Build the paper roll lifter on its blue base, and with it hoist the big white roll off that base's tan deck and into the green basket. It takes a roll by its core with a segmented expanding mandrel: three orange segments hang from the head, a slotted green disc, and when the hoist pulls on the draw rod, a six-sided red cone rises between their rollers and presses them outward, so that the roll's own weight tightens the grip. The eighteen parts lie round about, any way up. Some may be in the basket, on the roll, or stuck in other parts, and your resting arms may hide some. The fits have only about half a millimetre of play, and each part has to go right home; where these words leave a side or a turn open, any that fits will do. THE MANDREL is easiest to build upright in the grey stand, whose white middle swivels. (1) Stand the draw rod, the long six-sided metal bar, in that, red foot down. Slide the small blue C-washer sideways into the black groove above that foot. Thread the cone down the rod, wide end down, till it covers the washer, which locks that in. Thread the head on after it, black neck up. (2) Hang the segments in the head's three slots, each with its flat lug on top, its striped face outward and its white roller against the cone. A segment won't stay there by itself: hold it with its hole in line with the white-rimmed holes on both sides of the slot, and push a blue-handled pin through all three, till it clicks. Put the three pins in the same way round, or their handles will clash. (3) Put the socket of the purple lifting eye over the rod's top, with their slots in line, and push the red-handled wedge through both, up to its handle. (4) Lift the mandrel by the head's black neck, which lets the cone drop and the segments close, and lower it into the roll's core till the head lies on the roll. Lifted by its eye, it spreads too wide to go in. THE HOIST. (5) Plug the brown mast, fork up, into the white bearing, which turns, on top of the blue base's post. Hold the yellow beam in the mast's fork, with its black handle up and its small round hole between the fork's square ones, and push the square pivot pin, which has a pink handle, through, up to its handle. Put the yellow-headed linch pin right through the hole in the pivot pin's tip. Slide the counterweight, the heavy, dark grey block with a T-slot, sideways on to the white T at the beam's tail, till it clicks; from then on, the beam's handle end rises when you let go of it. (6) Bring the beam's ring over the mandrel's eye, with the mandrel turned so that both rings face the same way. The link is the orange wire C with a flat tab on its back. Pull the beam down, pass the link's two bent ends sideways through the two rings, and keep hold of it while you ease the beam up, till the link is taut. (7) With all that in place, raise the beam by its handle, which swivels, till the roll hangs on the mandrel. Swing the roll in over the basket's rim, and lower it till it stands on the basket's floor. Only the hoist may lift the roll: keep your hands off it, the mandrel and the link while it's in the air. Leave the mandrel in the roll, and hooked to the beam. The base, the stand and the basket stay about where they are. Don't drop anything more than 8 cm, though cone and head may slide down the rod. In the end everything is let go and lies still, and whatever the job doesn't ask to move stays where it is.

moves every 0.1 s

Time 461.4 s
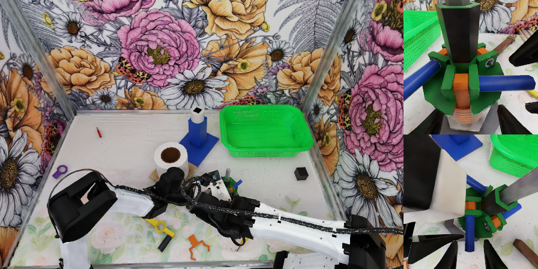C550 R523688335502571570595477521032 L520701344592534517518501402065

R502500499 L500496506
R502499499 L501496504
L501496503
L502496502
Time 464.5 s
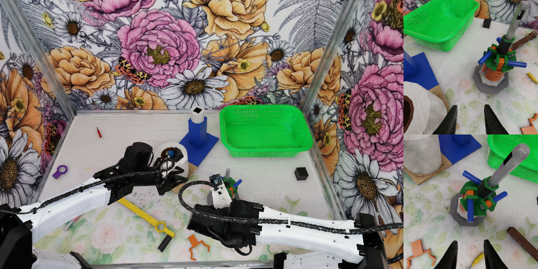C550 R523679326502572569595478521032 L490678352576554536543500410032

L471491506499492510500
L468493507499491511500
L464498509498490513500
L463499510497490513500
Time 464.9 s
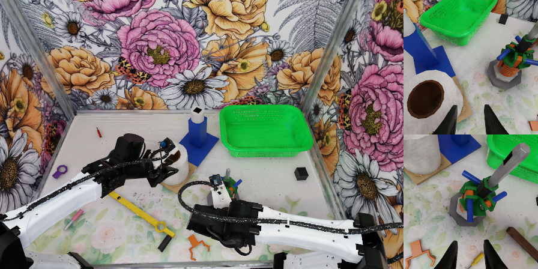C550 R523679326502572570595477521032 L483674356569558543551504414032

L460498512497489514500
L457501510496488516500
L462504507496490515500
L459507506494489516500
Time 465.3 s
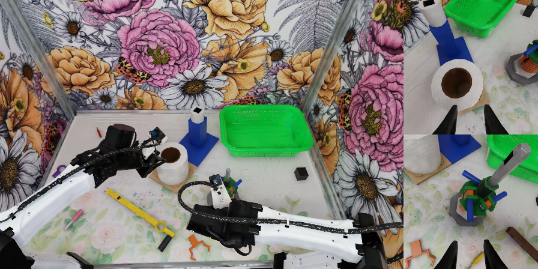C550 R523679326502572570595477521032 L472670363556564552562509422032

L456510506493489517500
L460511505493490515500
L458514504492490516500
L456517503490489518500
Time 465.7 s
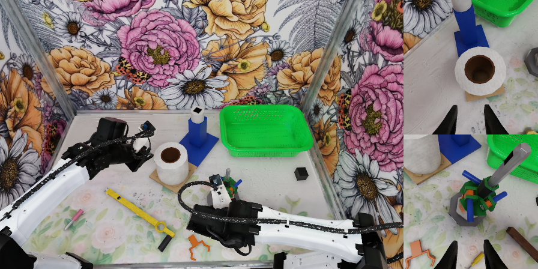C550 R523679326502572570595477521032 L459669367540571557571515431032

L461515501490491516500
L458514501490490517500
L455515498489490518500
L459515497489491516500
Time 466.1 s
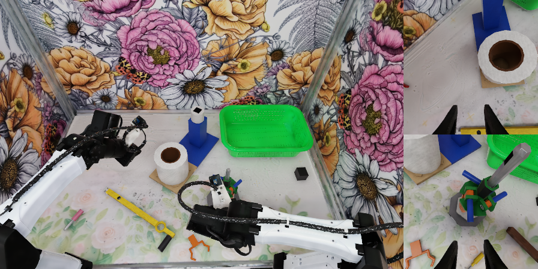C550 R523679326502572570595477521032 L449670371526577558576520438032

L456515495489491517500
L453515493487490517500
L458513493488492516500
L456513491487491516500
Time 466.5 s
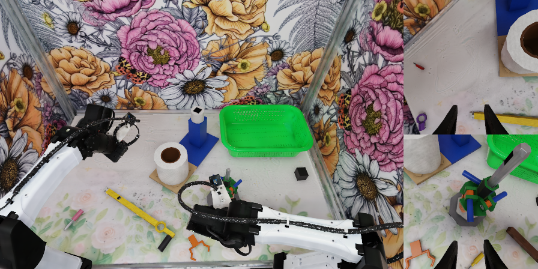C550 R523679326502572570595477521032 L435670373508583555581527447032

L454513489486491517500
L458513488486492516500
L455512487485492516500
L453512484484492517500
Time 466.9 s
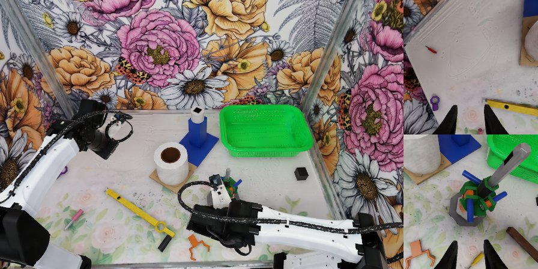C550 R523679326502572570595477521032 L423671374493587549582533454032

L458511483484493515500
L456511482484493516500
L455510481482492516500
L458510481483493515500
